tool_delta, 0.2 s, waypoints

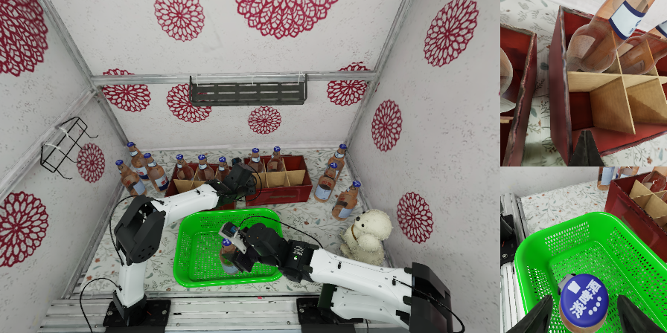R -68 678 275, -75 56 35, 42 -1 91, 63. L -13 727 549, 32 67 67, 92 -38 -5, 0. Camera 865, -1 74 67, 100 1 0

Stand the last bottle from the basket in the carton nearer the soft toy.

R496500509500498500487 L486490504504495502500
